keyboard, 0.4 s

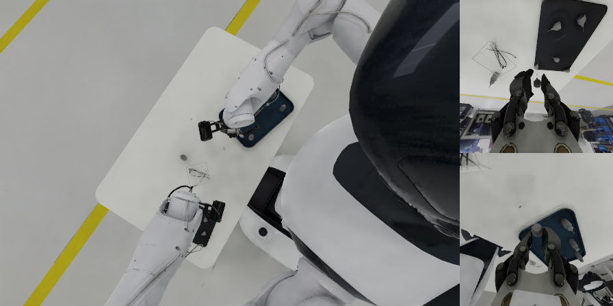R -7 859 253, -15 99 2, -20 -5 98, 19. L -149 842 -47, -9 100 2, -26 -1 -97, 14. Camera 972, 0 98 18, 100 0 0

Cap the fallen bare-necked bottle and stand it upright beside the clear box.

R> a15 r6 s12 k1 q2 j15 x19 L> d10 r15 w23 q26 l6 x14
